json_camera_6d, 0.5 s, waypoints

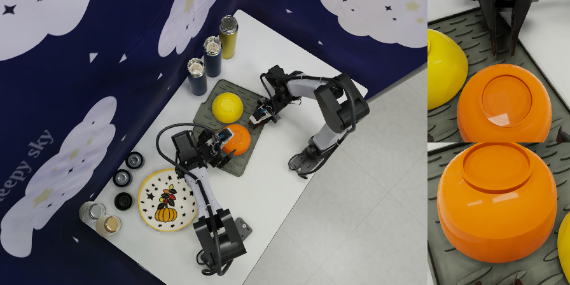R 146 -66 1183, -65 60 47, -62 -78 13, 20. L 37 -4 1112, 64 -39 67, 63 77 -15, 87. Camera 1180, 0 -16 -99
{"right": {"position": [0.146, -0.066, 1.183], "rotation": [-0.443, 0.204, -0.873, -0.616, -0.777, 0.130], "gripper": 0.020}, "left": {"position": [0.037, -0.004, 1.112], "rotation": [0.453, -0.514, -0.728, 0.626, 0.765, -0.152], "gripper": 0.087}}

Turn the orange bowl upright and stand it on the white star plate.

{"right": {"position": [0.145, -0.064, 1.184], "rotation": [-0.463, 0.241, -0.853, -0.626, -0.770, 0.122], "gripper": 0.020}, "left": {"position": [0.029, 0.024, 1.151], "rotation": [0.267, -0.374, -0.888, 0.582, 0.797, -0.160], "gripper": 0.088}}
